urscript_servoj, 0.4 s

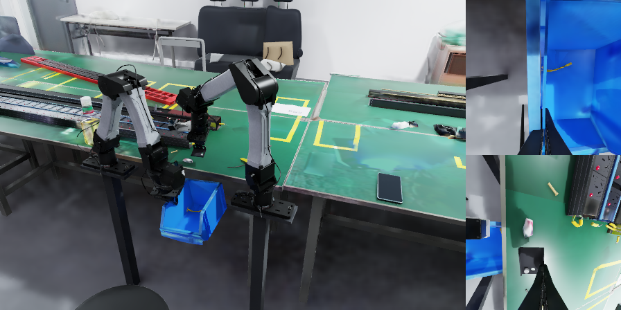R joints 68 93 61 -39 12 -35, 165 5 77, 31 23 -92, 92 15 35, 2. L joints -102 115 44 -17 -21 -106, 4 27 -90, 35 -10 -93, 5 -99 13, 3. Camera -840 -568 689, 80 34 -50, 39 -92 0
servoj([1.1840, 1.6237, 1.0655, -0.6730, 0.2119, -0.6195]) # right
rq_move(251) # right
servoj([-1.7764, 2.0129, 0.7688, -0.2940, -0.3703, -1.8538]) # left
rq_move(248) # left

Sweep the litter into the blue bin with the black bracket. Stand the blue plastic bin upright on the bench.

servoj([1.1195, 1.8658, 1.3266, -0.6921, 0.1845, -0.6895]) # right
rq_move(255) # right
servoj([-1.8225, 1.9405, 0.6233, -0.2406, -0.3721, -1.8974]) # left
rq_move(255) # left
